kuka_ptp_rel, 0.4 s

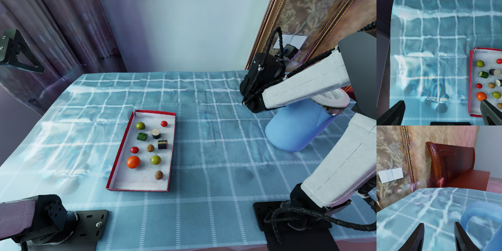R joints 12 108 49 59 80 -2, 410 -391 187, 38 -92 0, -92 -38 3, 39. L joints 12 77 98 -85 5 11, 271 352 301, 45 0 -89, 0 -100 -1, 94. Camera -17 -5 462, 60 -4 -80, -4 -100 2

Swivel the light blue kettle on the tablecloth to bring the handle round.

R: PTP_REL {A1 0.31, A2 3.66, A3 -0.03, A4 2.44, A5 -0.29, A6 -3.18}
R: GRIP(36.6)
